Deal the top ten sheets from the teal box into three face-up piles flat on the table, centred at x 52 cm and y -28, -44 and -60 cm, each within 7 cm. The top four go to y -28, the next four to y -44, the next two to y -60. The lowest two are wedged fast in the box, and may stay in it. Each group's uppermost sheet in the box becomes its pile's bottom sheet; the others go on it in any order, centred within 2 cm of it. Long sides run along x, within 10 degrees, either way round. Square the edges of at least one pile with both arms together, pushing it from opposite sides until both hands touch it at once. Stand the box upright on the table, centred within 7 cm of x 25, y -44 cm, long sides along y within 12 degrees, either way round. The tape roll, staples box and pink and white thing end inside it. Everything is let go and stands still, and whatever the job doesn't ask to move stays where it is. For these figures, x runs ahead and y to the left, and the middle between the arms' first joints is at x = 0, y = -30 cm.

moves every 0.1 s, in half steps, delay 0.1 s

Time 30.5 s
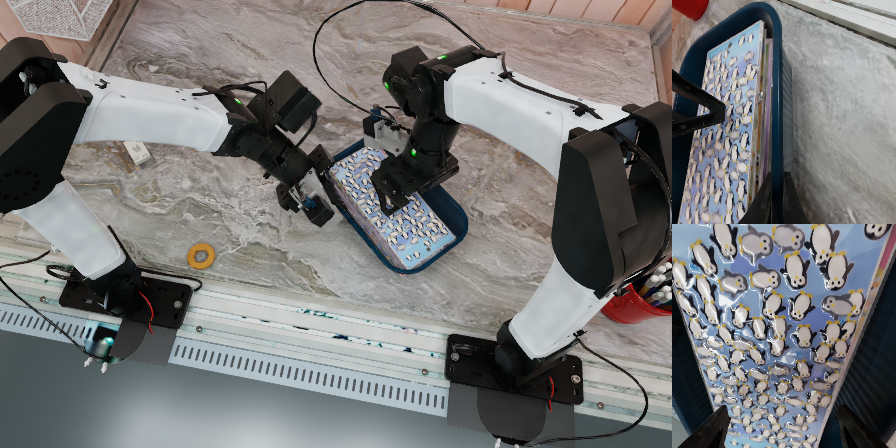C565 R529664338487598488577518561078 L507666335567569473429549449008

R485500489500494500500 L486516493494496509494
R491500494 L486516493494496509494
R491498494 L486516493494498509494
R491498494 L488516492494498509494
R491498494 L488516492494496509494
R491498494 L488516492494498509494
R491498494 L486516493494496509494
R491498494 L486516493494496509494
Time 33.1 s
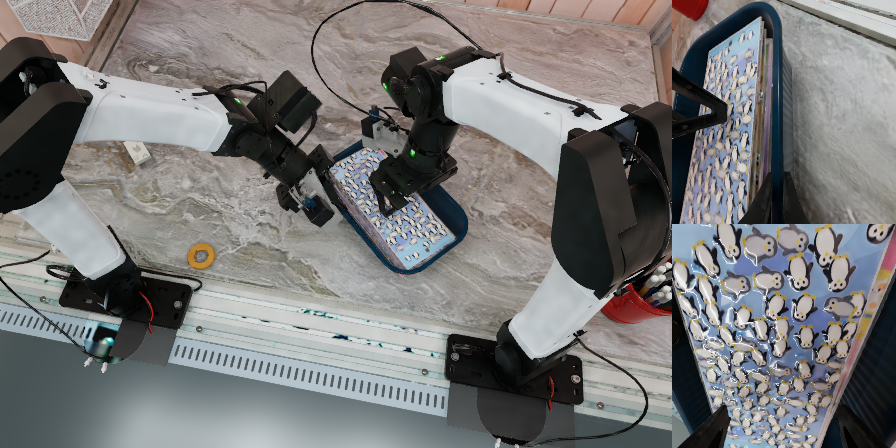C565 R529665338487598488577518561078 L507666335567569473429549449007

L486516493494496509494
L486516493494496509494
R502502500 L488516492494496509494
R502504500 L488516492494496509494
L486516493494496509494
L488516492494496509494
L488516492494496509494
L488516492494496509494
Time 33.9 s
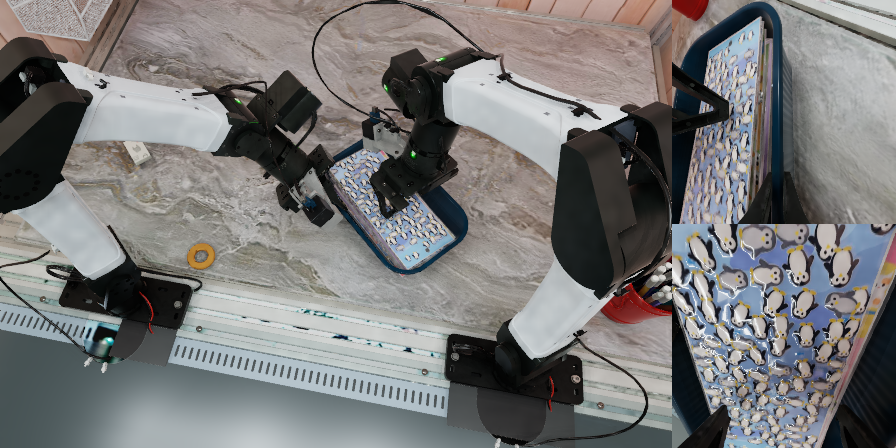C565 R529665338487598487577518561078 L507666335567569473429549449007

L488516492494496509494
L488516492494496509494
L488516492494496509494
L488516492494496509494
R495500497500498498500 L488516492494496509494
R491500494500496498500 L486516493494496509494
R488500492 L488516492494496509494
R486500491500494498500 L488516492494496509494
R483500489500492498500 L486516493494496509494
R483500489500494498500 L488516492494496509494
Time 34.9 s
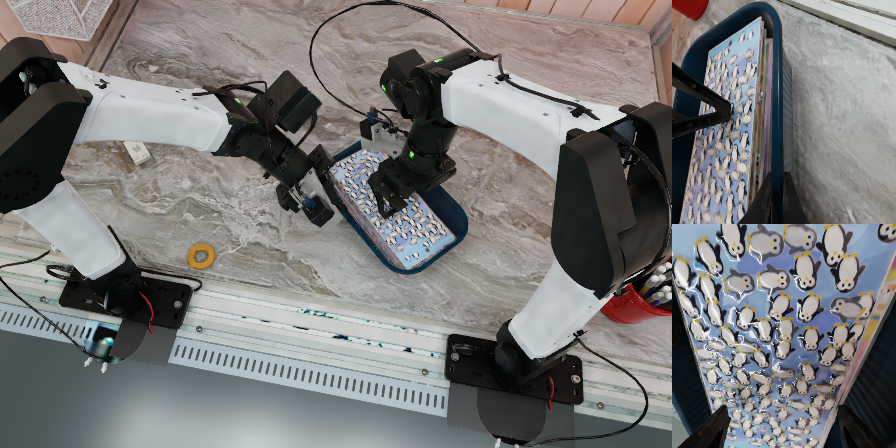C565 R528665337487598487576518562078 L507666335567569473429549449007

R488500492 L488516492494498509494
R493500495 L486516493494496509494
R493500495 L488516492494496509494
R493500495 L488516492494498509494
R493500495 L488516492493496507494
R493500495 L488516492493496507494
R493498495 L488516492494496509494
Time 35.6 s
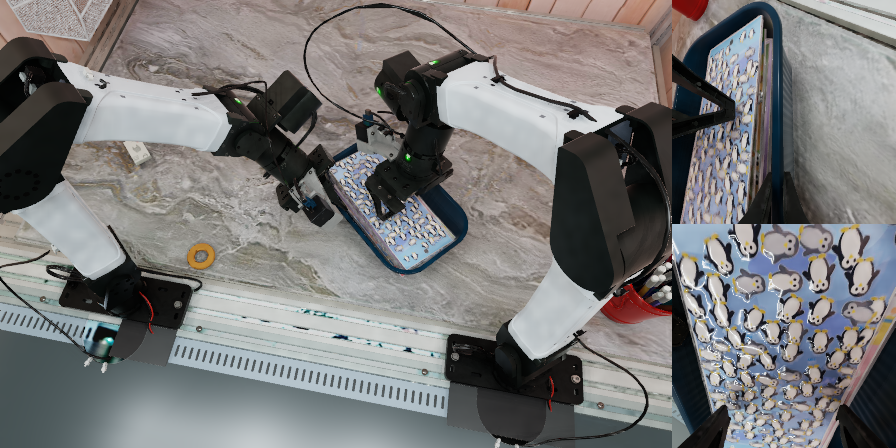C565 R528665337488598488575517564078 L507666335567569473429549449007

R493498495 L488516492494496509494
R493498497 L488516492493498507494
R493498497 L488516492493496507494
R493498497 L488516492494496509494
R493498497 L488516492494498509494
R493498497 L488516492493496507494
R493498497 L488516492493496507494
R493498497 L488516492493496507494
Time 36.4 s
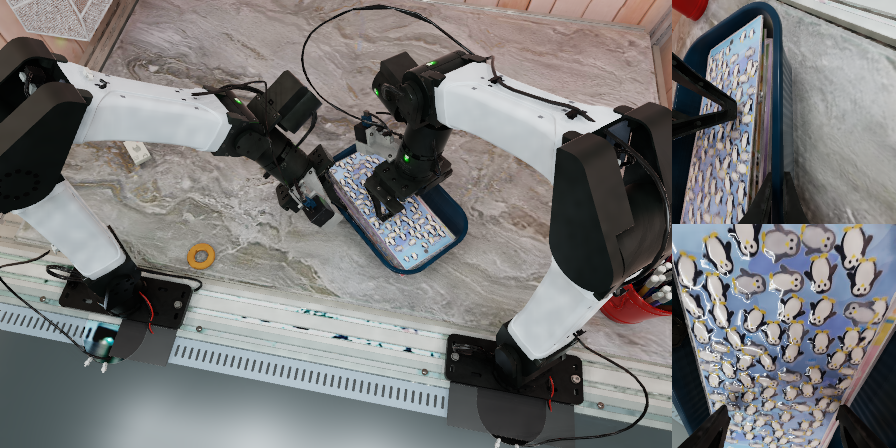C565 R527665337489599488575516564078 L507666335567569473429548449007

R495498497 L488516492494496509494
R495498497 L488516492493496507494
R495498497 L489516494495496507494
R495498497 L488516492493496507494
R495498497 L489516494493496507494
R495498497 L489516494495496507494
R495498497 L488516492495498507494
R495498497 L488516492495498507494
R495498497 L489516494495496507494
R496498499 L489516494496496509494
R496498499 L489516494496496509494
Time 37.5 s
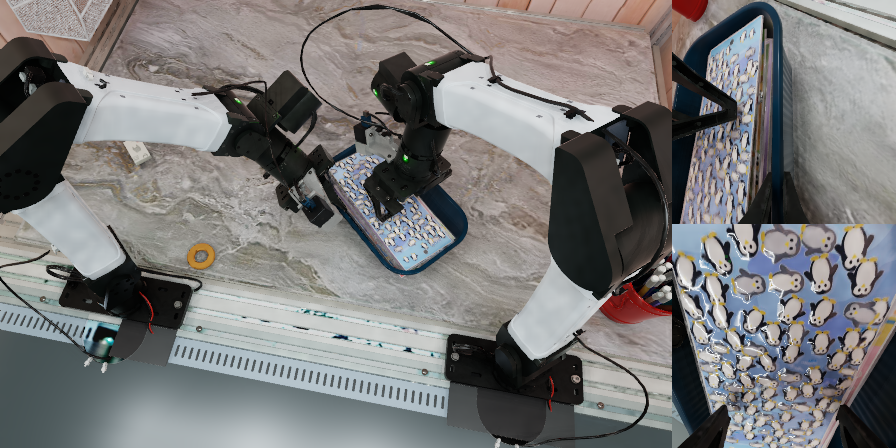C565 R527665337489599487575516564078 L507666335567569472429548449007

R494502499505506497500 L489516494495496507494
R490504502512514489500 L489516494495496507494
R487506499515512485507 L489516494495496507494
R489508498517510482507 L489516496496496509494
R495508497521508483505 L491516498496494509494
R497510496523506485500 L491516498495494507494
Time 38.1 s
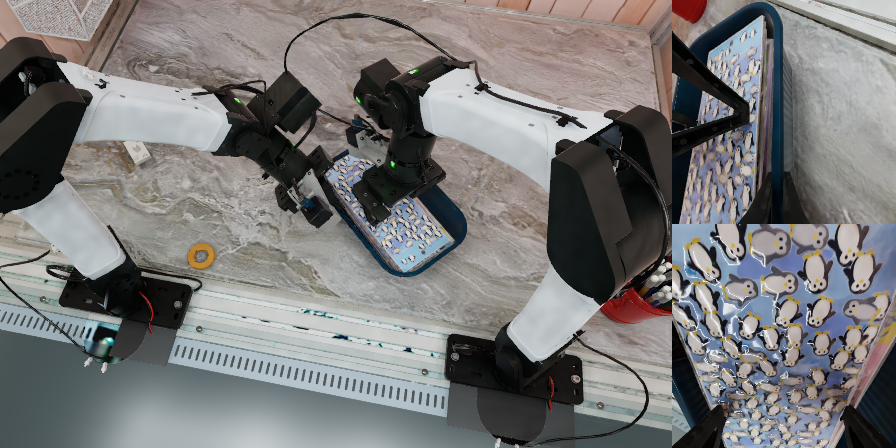C565 R524665335496600493578508562085 L506666334566569471428548449007

R498508498530504488500 L494516499497494507494
R500508502532504489500 L494514501497494507494
R515504513536506488500 L494514501497494507494
R519496521537508490500 L494514501497494507494
R519486523532508495500 L494514501497494507494
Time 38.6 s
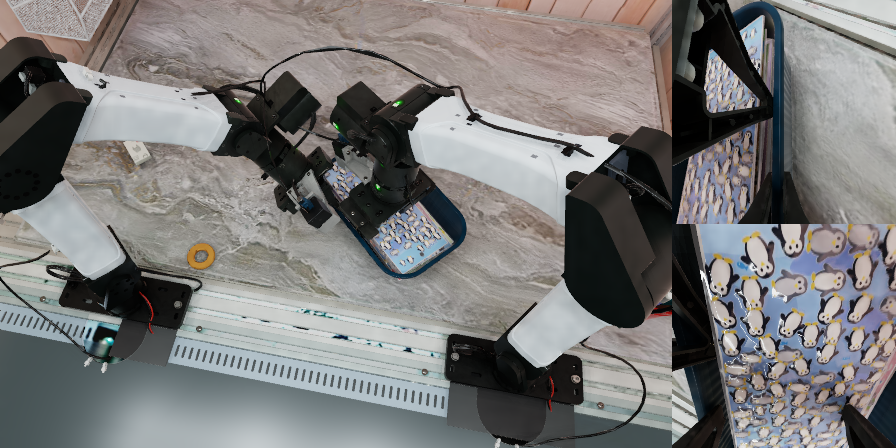C565 R521665331499600506577497564085 L506666334566569471428547449007

R519478523529508500500 L494514501497494507494
R515470521520508506494 L494514501497494507494
R513464522512508510494 L494514501497494507494
R511462522506508511491 L494514501497494507494
R513458522502508512494 L494514501497494507494
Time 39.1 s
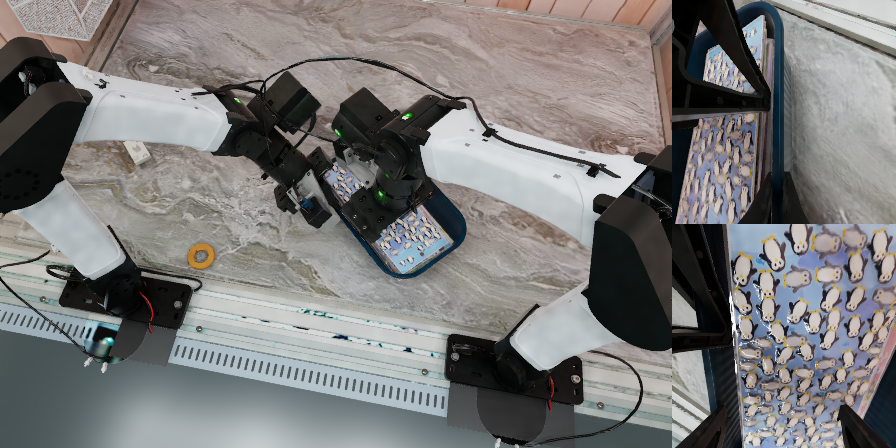C565 R520663330494599509577500563077 L506666334566569471428547449007

R515452525499508516488 L494514501497494507494
R517452525498506519491 L494514501497494507494
R517454523495504524487 L494514501497494507494
R514456520495504527492 L494514501497494507494
R512458518495504534486 L494514501497494507494
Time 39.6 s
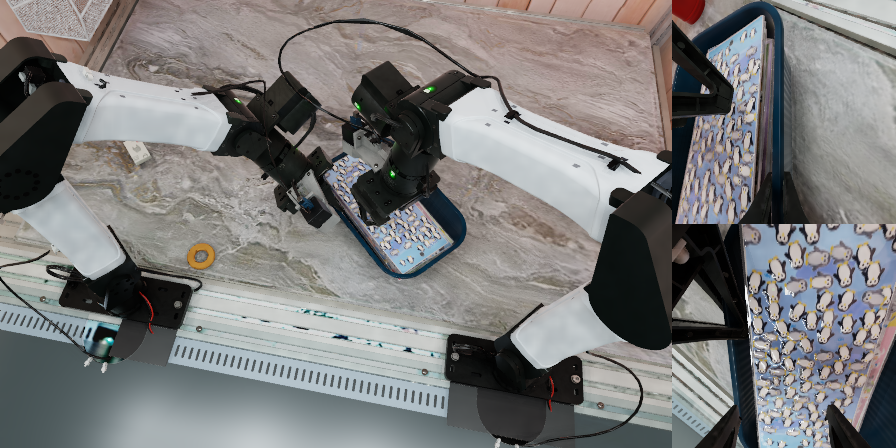C565 R520658331481598500579515560060 L506666334566569471428547449007

R510458518496504538489 L494514501497494507494
R508460519496506542485 L494514501497494507494
R506466517499506545490 L494514501497494507494
R506472517499508545488 L494514501497494507494
R505480515499508547493 L494514501497494507494
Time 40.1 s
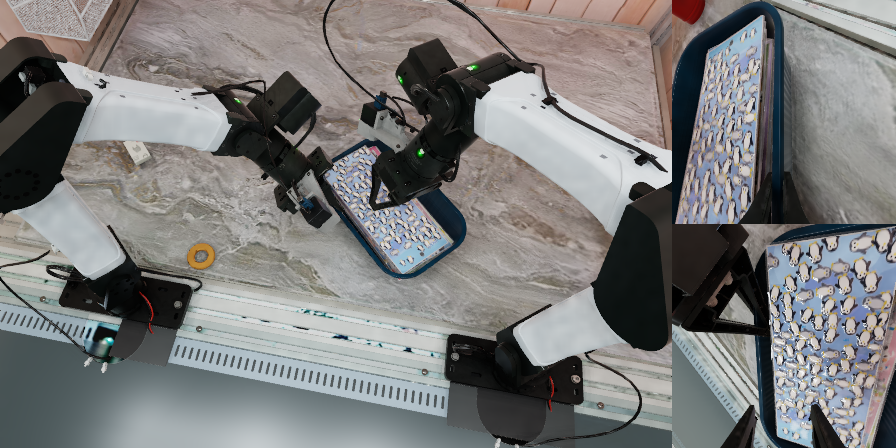C565 R519652332456589491574542552037 L506666334566569471428547449007

R506486519499510545491 L494514501497494507494
R506488521501512545494 L494514501497494507494
R507490523503508534491 L494514501497494507494
R509492525503506526494 L494514501497494507494
R513498526509502513484 L494514501497494507494
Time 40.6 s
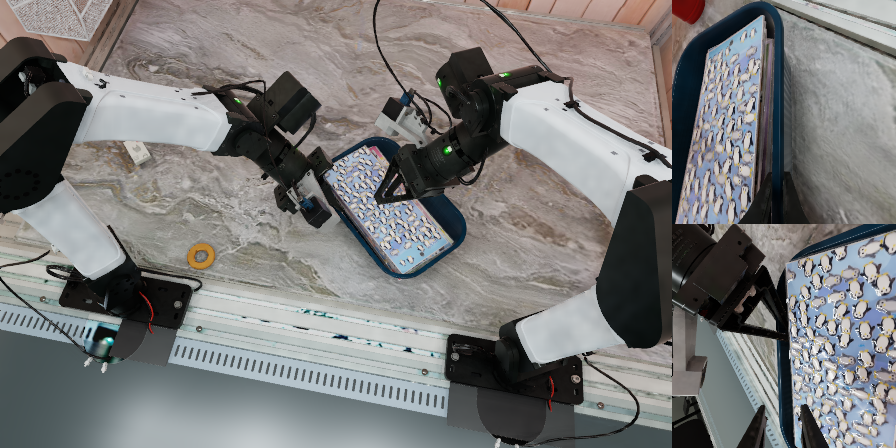C565 R519650333431571488562566542022 L506666334566569471428547449007

R522512526511502504487 L494514501497494507494
R526516525512502498485 L494514501497494507494
R526516525511504496492 L494514501499494506494
R527510523509504494500 L494514501499494506494
R529500523509504494500 L494514501497494507494
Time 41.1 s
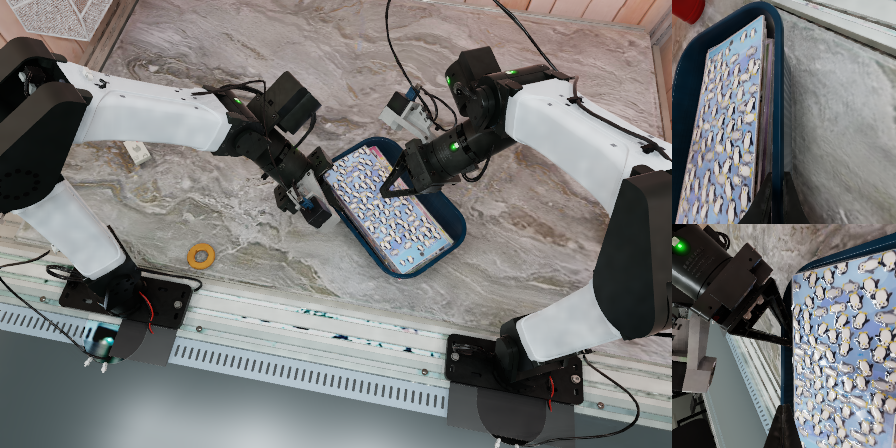C565 R520650334428569488559569543000 L506666334566569471428547449007

R541478532504504499500 L494514501497494507494
R554456544501504504500 L494514501497494507494
R554460542499502504500 L494514501497494507494
R546476525498500502500 L495514503499494506494
R538494504496498501500 L494514501499494506494
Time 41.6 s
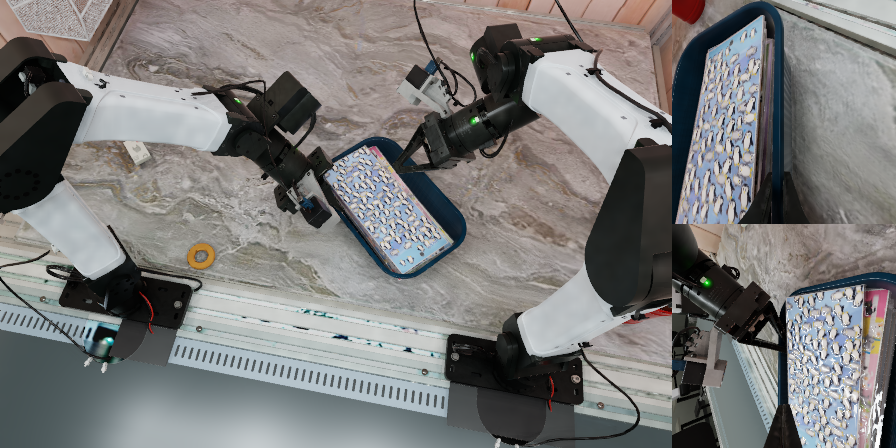C565 R525644342425565490557571542000 L506666334566569471428547449007

R533498503496498501500 L494514501497494507494
R535498509 L494514501497494507494
R533496514500500500500 L494514501497494507494
R533498514 L495514503499494506494
R529500510502502498500 L494514501499494506494
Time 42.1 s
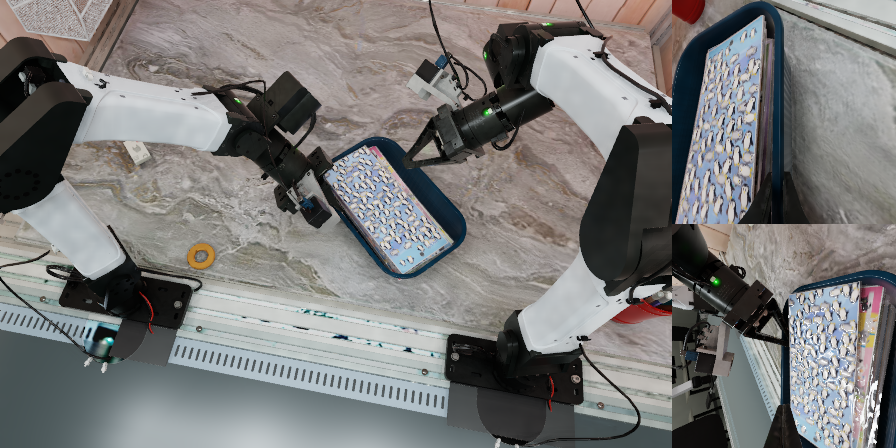C565 R528642343422562486553575539000 L506666334566569471428547449007

R526502507 L494514501497494507494
R521504504 L494514501497494507494
R522504506 L494514501499494506494
R522504506503502495500 L494514501499494506494
R522506508503502495500 L494514501497494507494
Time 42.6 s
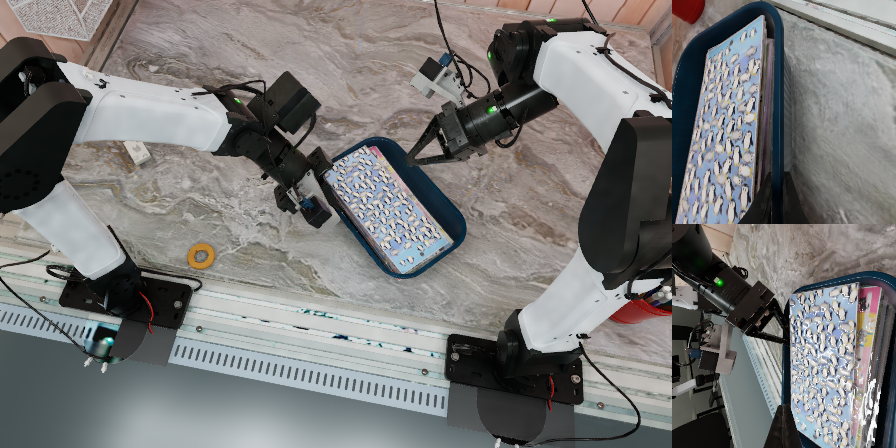C565 R528642343422561485552576539000 L506666334566569471428547449007

R522506508503502493500 L494514501497494507494
R522506508503502493500 L494514501497494507494
R522506508503504493500 L494514501499494506494
R522506506503504493500 L494514501499494506494
R522506508503504493500 L494514501497494507494
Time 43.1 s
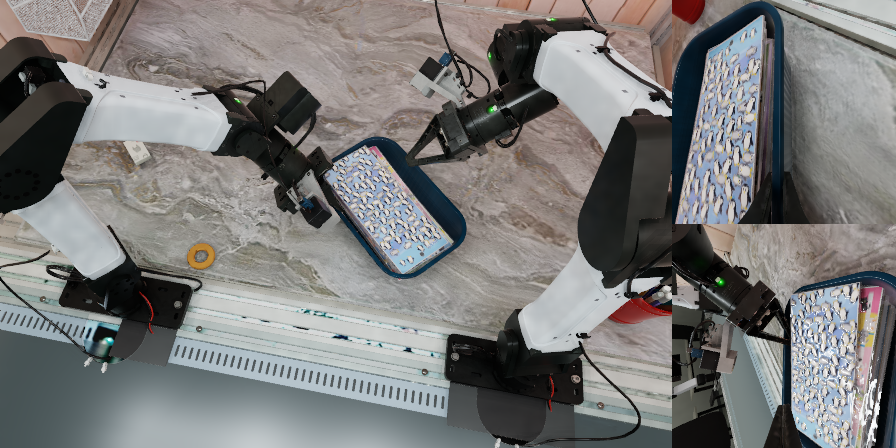C565 R528641343422560485551576539000 L506666334566569471428547449007

R522506508503504493500 L494514501497494507494
R522506508503504493500 L494514501499494506494
R522506508503504493500 L494514501499494506494
R522506506503504493500 L494514501497494507494
R519506504503502493500 L494514501497494507494
R513506501503500493500 L494514501497494507494
R510506500503498493500 L494514501499494506494
R510506500503498493500 L494514501499494506494
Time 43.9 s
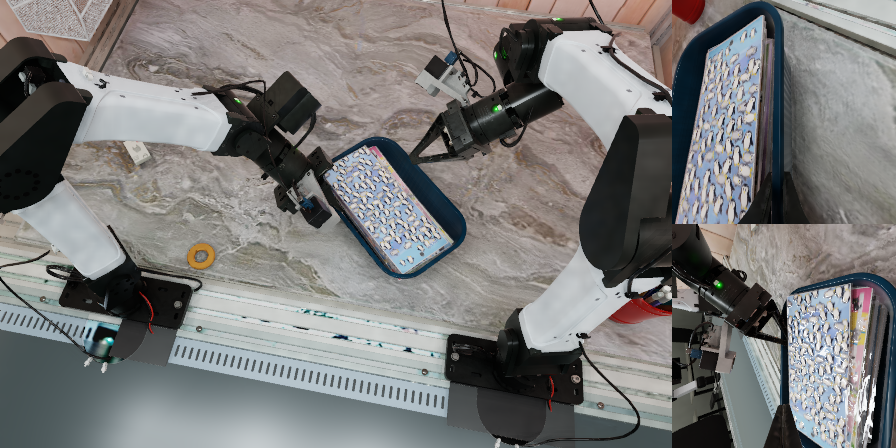C565 R530641344421560487552576538000 L506666334566569471428547449007

R510506500503500493500 L494514501497494507494
R510506500503500493500 L495514503499494506494
R511506502503500493500 L495514503499494506494
R510506500503500493500 L495514503499494506494
R511506502503500493500 L494514501497494507494
R510506500503500493500 L494514501499494506494
R510506500503500493500 L495514503499494506494
R504514499506496478518 L494514501497494507494
R500520498511492463518 L494514501497494507494
R496524501514490450531 L494514501499494506494
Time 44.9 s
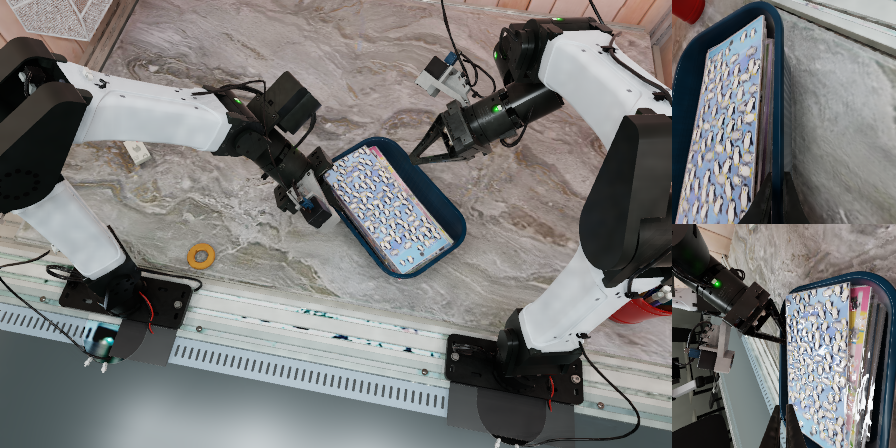C565 R530643343424564485555574539017 L506666334566569471428547449007

R493522504519490445519 L494514501499494506494
R499520506523492442528 L494514501497494507494
R504520509524494440519 L494514501497494507494
R506528511521496443522 L494514501497494507494
R507532513520498447513 L494514501499494506494
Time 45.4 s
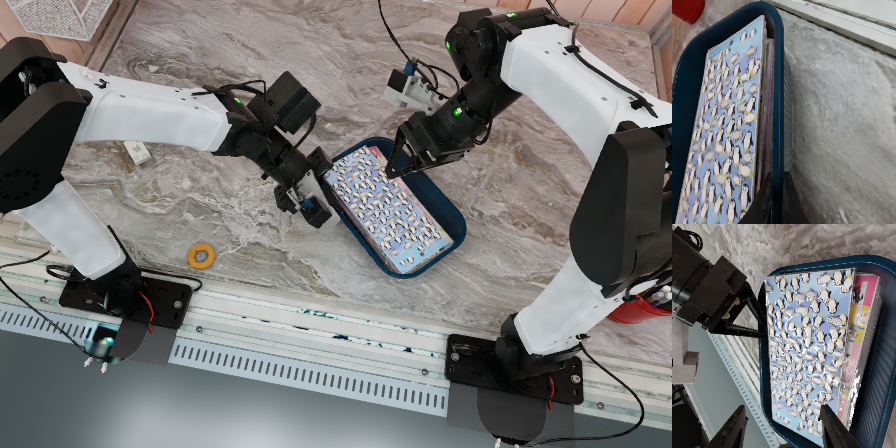C565 R525648341448584483568552551059 L506666334566569471428547449007

R509532514517502454507 L495514503499494506494
R514522518515504466500 L494514501497494507494
R512520520512504471512 L494514501497494507494
R512522520513504473512 L495514503499494506494
R506524517511502473507 L494514501499494506494
